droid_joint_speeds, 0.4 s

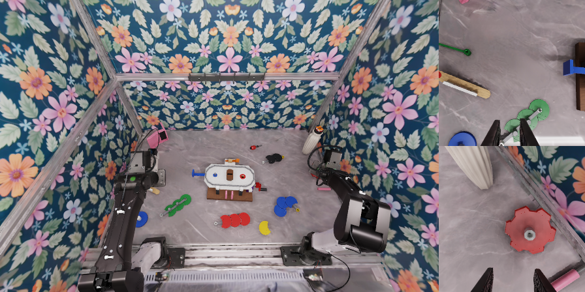R joints -19 83 49 -13 6 14, 361 -450 108, 58 -32 -74, -55 -83 -7, 38. L joints 5 58 61 -56 3 2, 269 315 213, 57 0 -82, 1 -100 1, 20. Camera -119 62 883, 64 -1 -77, -1 -100 0

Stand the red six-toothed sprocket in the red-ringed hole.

[-0.03, 0.17, 0.02, 0.13, 0.01, 0.01, 0.59, 0.00, 0.00, 0.00, 0.00, 0.00, 0.00, 0.78]
